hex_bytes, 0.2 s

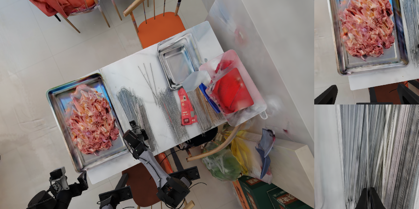R -116 1000 -127, -13 95 29, 92 0 40, 6. L -381 717 -294, -11 90 43, 96 -1 26, 92. Camera 1031, 0 100 5, 100 0 0

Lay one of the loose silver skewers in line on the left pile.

8A78887437F27F5819D80800800800800800800000
